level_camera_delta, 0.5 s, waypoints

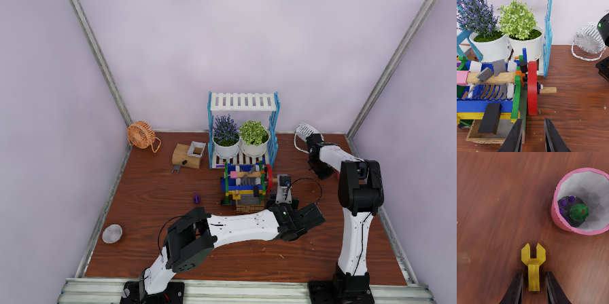R 429 864 585, 47 86 19, 37 1 -93, 25. L 163 705 400, -4 39 92, 100 4 3, 24. Camera 882, 0 77 63, 100 0 0

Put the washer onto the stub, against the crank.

R500500500500500500475 L500500500500500500499
